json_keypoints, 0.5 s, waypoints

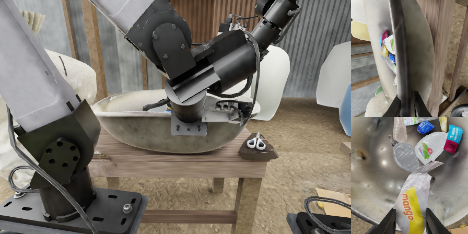R 381 -63 239, 22 49 -84, 91 -42 -1, 37. L 214 53 146, 82 2 -57, -57 -6 -82, 15. Camera -181 24 299, 93 15 -35, 16 -99 0
{"right": {"points": [354.4, -122.5, 339.6, 354.8, -51.1, 239.1, 406.6, -75.4, 238.3]}, "left": {"points": [115.5, 50.3, 214.1, 203.9, 51.8, 131.0, 224.0, 53.9, 160.0]}}

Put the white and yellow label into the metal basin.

{"right": {"points": [359.0, -118.5, 344.8, 359.5, -44.0, 247.0, 408.8, -64.4, 246.3]}, "left": {"points": [113.8, 60.1, 205.0, 211.4, 72.9, 135.6, 221.9, 74.8, 153.9]}}
